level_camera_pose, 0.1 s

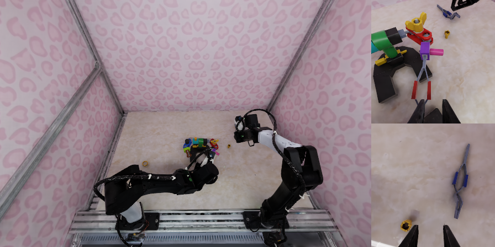R 311 776 564, -12 84 53, 97 -2 25, 29. L 114 754 365, 41 57 72, 87 0 -50, 22. Camera 872, -1 75 66, 100 1 0
R578694391488584553597498525029 L528689341541557572587500450022

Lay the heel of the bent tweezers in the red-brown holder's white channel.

R584696396496575566600499507030
